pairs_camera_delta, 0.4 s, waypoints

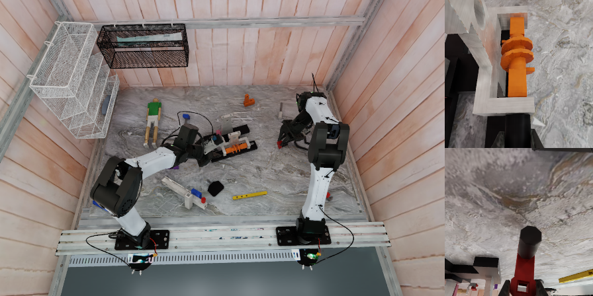R 260 -27 1050, -44 60 66, 41 79 -44, 20. L -23 24 997, 73 8 68, 30 85 -43, 20. Camera 966, -1 -49 -87

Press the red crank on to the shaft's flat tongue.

R: position x=-67 y=-16 z=-29 rotation rx=+3.6 ry=-0.5 rz=+3.0 grip=-20 | L: rotation rx=-0.1 ry=+0.0 rz=-0.1 grip=-20
